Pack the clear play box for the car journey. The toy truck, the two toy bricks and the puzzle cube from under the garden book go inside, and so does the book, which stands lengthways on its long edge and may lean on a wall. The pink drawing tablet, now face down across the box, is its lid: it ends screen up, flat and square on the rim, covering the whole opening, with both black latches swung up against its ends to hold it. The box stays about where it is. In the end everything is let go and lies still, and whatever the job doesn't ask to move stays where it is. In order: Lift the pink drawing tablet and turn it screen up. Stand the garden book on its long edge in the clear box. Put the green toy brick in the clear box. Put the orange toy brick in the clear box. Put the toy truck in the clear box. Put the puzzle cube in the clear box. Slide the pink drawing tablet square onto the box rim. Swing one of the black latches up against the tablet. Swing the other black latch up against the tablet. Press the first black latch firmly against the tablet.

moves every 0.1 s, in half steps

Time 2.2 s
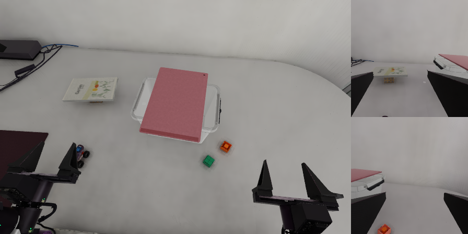C560 R570607282510501599599494490089 L417609294509506599600497491088

R483482508497496488500 L501492508495502510500
R467466513496490474500 L501484516490502519500
R449462519495482468500 L501482530486502527500
R450470523495484468500 L502488540485502533500
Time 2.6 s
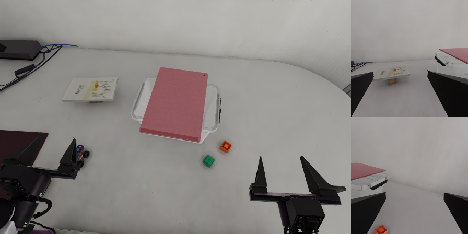C560 R565601285506502600597476495089 L417605298510513599599512489088

R446482523497484468500 L498506550483504536500
R444492523499484468500 L497518556485504535500
R444502521501484466500 L491532557485504535500
R443508519501484466500 L491538557485506537500
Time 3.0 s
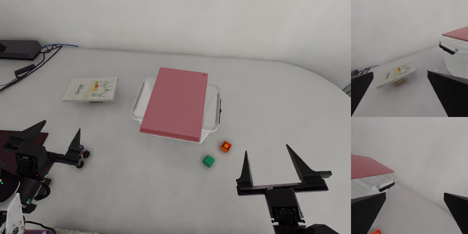C560 R555598289497500600588453502089 L416606308509521597591537484088

R441516513501486468500 L489540559487504537500
R439524511499488466500 L489536559489504535500
R434528508499486464460 L492538565489506537500
R434528508501484464460 L492534569489506537500
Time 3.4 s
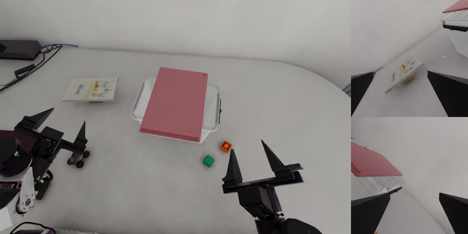C560 R544599291489498599574433507066 L415610320506528596577560478088

R436528504501486466470 L494536573489506535460
R438530503501488466489 L492534573491506535460
R436530502501486464500 L490540571491506537474
R438532501501488464500 L488542567491506537493
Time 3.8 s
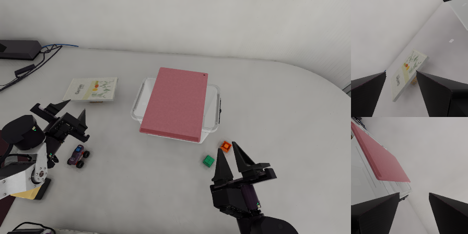C560 R533601292482498598558419509046 L414614332504532595559575472050

R440530501503488464500 L485548560493506537500
R440530503505488463500 L481550552495506537500
R442528507507490465500 L475560540493506537500
R442530507505490465500 L473562531493506537500
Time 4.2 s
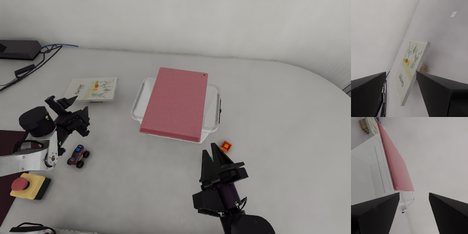C560 R521606293474499597533406508046 L411623343499536593531589466049

R447532509505490465500 L470562525495506537500
R453528508507490469500 L472558521495506533500
R466524507504492478500 L479546512496504520500
R475520508503494484500 L485536513497502512500
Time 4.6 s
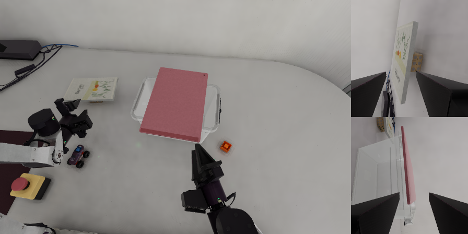C560 R513610294469500595514401505046 L407632346496537593512592463049

R481512510503496490500 L487528515499502510500
R485510509503498492500 L489524517499502508500
R489508507503498492500 L491522513499502508500
R491506507501498494500 L495516510499502506500
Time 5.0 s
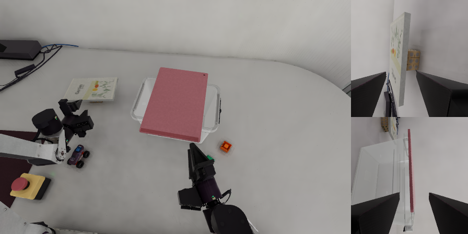C560 R511612296467501594508400503046 L406636348495538592506592462049

R493504507502498496500 L495514508500500504500
R493502507502498496500 L495512510501500506500
R493502507504498496500 L493514511501500506500
R495502507503500494500 L493512509500502504500
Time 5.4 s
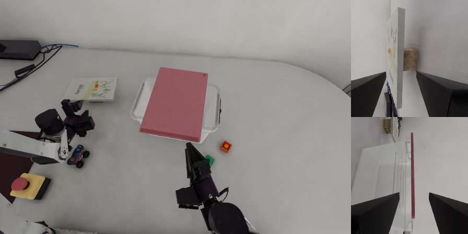C560 R509613296465501594505400502046 L405639350495538592503593462049

R499504506 L495506507
L498502504
hold
R502496502
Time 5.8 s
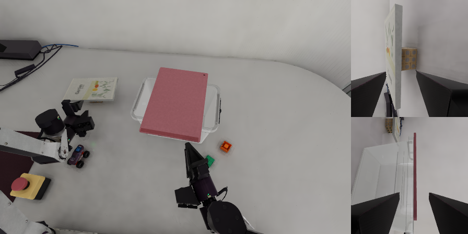C560 R508613297465501594503400502046 L404640350495538592502593462049

R502496502
R502496502
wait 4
R503500516 L499502516
R507500530 L501506532
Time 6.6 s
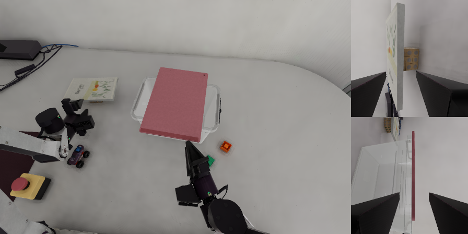C560 R509613298465500594503400502046 L404639351495537593501593463049

R510500539 L500508540500502500500
R510504539 L502512540498504500500
R510504539 L502512540
R510506541 L502510542500504500500
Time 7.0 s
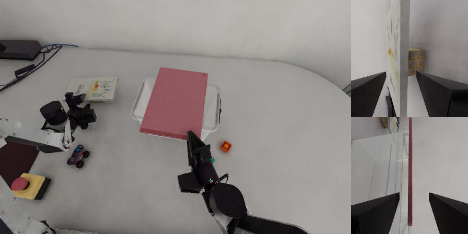C560 R510612306465499594504400500046 L404640360496537593500593463049

R506506526498500500460 L502506526500502500481
R503506512498500500460 L501504510498502500481
R500506502498500500468 L502500500498500500477
R498504500498500500488 L502494500500500500486
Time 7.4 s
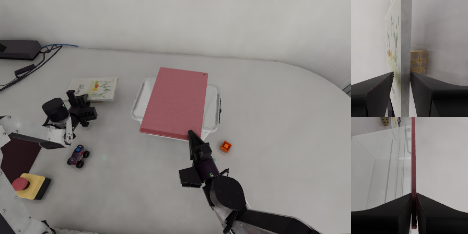C560 R511613308465501594503400502006 L404641363497537593500593463023

R498502500498500500494 L502486502500500500487
R498500500500500500495 L500476504500500500492
R498486498500500502495 L501464508500500500489
R498478498 L501458508502500500490
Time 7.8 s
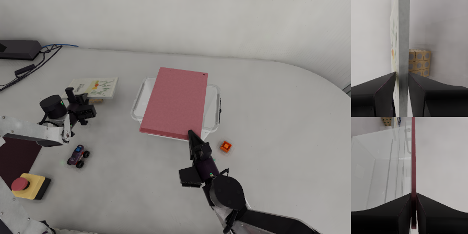C560 R511612308465502594503400503006 L404637363497538592500593462016

R500454500 L503446508502500500484
R500440500 L502442504500500500487
R500420500504500504495 L502420504504500500487
R500404500507500505495 L501402506508500499488
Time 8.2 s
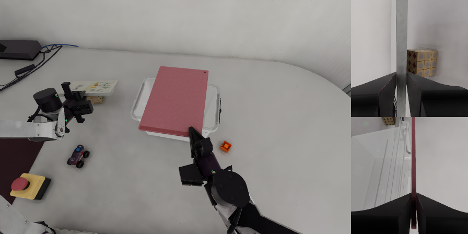C560 R511606308465506594499400507006 L404632362497544590501590456013

R500422500509500509495 L501414512512500501490
R500450500511500509495 L500426518518500502490
R500480500507500505495 L499450514514500501490
R500488498 L501466510510500501490
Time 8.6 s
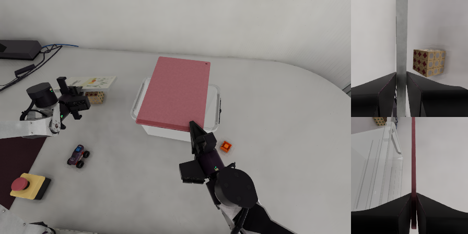C560 R511599308465503594502400504006 L404627363497543590501590457013

R500488498 L499464510510500501490
R500488498 L501464510512500501490
R500490500 L499466510510500501490
R500494500 L501478506506500499490
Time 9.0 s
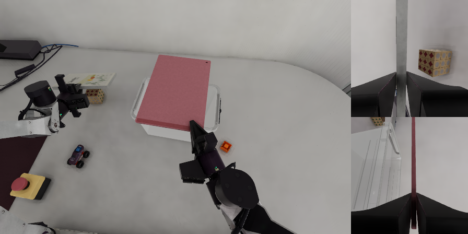C560 R511598308465501594503400502006 L404623364497539592500592461013

L500490502
hold
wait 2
R520486502497500514495 L516476501
R543474506495502529495 L532452503496502498490
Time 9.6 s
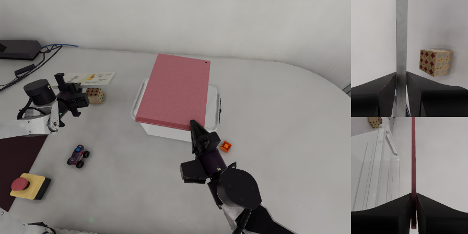C560 R512597308465500594510401504006 L406622363496541591500591459013

R555474507495504531495 L554436503498504498490
R555482507495504529495 L562428502502504498490
R545492504494502525495 L560440501500504498490
R545496504494504525495 L562452495496504498490
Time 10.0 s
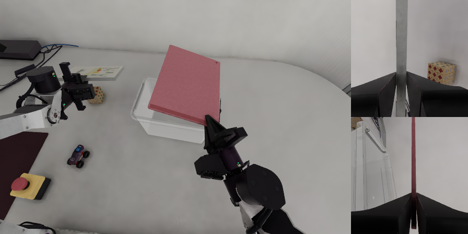C560 R521593310466496594531405507006 L416612364499544590500590456013

R542496502494502525495 L563454490496504498490
R542496502496502524495 L565456488498504498490
R542494500496502524495 L565454486498504500490
R544496500494502525495 L565456480496504500490
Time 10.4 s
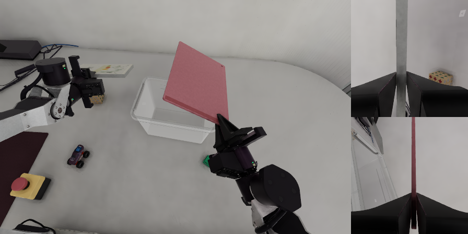C560 R529592310467493594548413510006 L428605361500548588499588452013

R542496500494502525495 L565458480496504498490
R542498500494504525495 L564458478498504498490
R542500498494502525495 L564460474498504498490
R538498499494502525495 L562464472496506500490
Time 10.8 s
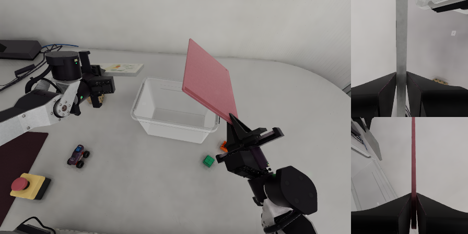C560 R536591310469491595564424513006 L440599356503551586497586449013

R540498500494504525495 L564464472496506500490
R540498500492502525495 L564464470
R538500499492502525495 L561468468498504498490
R538500499492502525495 L563472466496506500490
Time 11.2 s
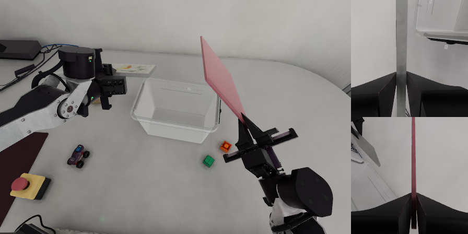C560 R543591310472489595577438516006 L452593350505553584496585447013

R538502499492502525495 L563476466496504500490
R538502501492502523495 L563476466496504500490
R538502501492502525495 L565480464496506500490
R538502501492502525495 L565484464496504500490
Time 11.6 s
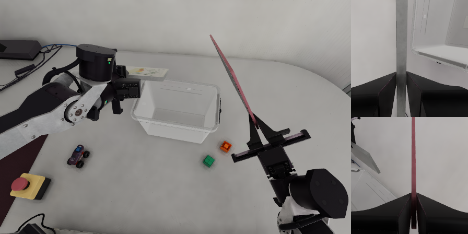C560 R549590309473489596587454519006 L464590344507556583494583444013

R536504501492504523495 L563488466496504500490
R536504501490504525495 L567494466496506500490
R536504499490502527495 L567500466494504503490
R536502501492502525495 L563504466494504503490
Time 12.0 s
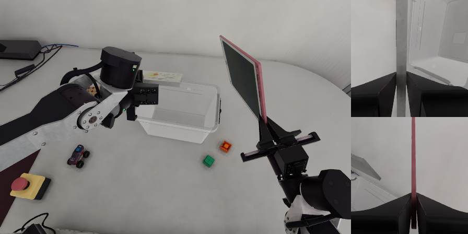C560 R555591309476490596593470520006 L475588338509558581493582443013

R538500501494502523495 L565506466492504503490
R538500501492502525495 L565510466492504505490
R536498503492504525495 L563512468492504505490
R542498502493504529495 L566522472486506505490
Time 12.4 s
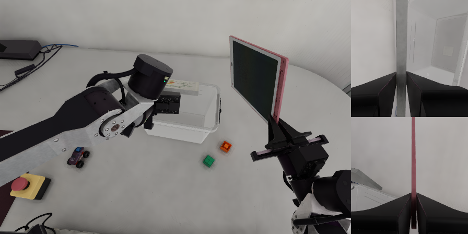C560 R562591309478490597597491521006 L489589330512562577490578439013

R548498500491502535495 L564530476483504510490
R554500499489504537495 L554542493475504510490
R556498499491504537495 L543554504467504511490
R554500499489504537495 L522560516465500511490
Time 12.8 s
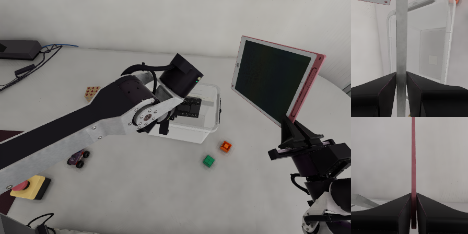C560 R570591308481491598596519520006 L499595328512576564483565426013

R554500499489504537495 L506562524465496513490
R552500497491502539495 L496564522463496511490
R552502495489502539495 L496566518461496511490
R552504495489504537495 L493566511461496511490
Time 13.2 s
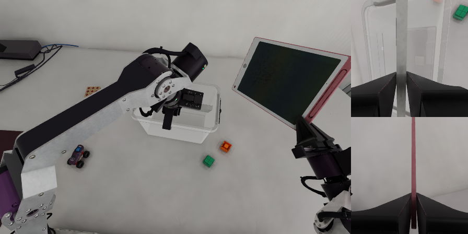C560 R579591307484492598587546518006 L500606331507590543480544412013

R550502496489504537495 L495566507463496509490
R544504496489502539495 L494570501461496510490
R542504496489500539495 L492572497461496510490
R540506496489500539495 L492574495471496509490
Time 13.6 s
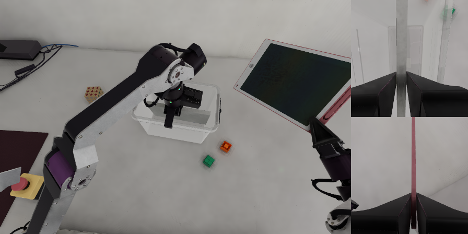C560 R585591306485494599573566515006 L500615331504597523480523405013

R538506499489500537495 L491574493479496508490
R526506500492502523495 L489552489484498505490
R524506500492500525495 L487540485490498505490
R524504498489498535495 L485536485494498505490
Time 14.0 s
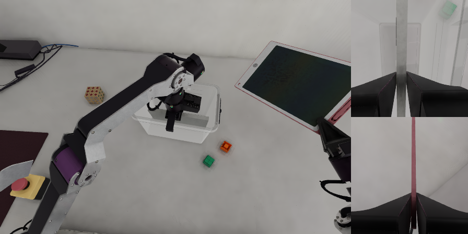C560 R589592305485496599555583512006 L500625331503599516481516403013

R528506498489498539495 L485524485494500505514
R528504496489500539495 L487514487493500507507
R522504496489498539495 L489506491494498505500
R520504498489498539495 L487518489493498507500
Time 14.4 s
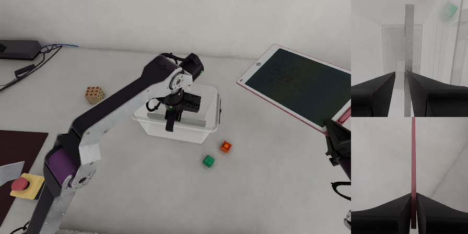C560 R593591304484498599530595507006 L500624332505598518482519404020

R516504499491496537495 L485520485491500509500
R512506499491496535495 L484518481489500509500
R508504499492498525495 L489510487493500507500
R508504497492498523495 L493504491496500504500
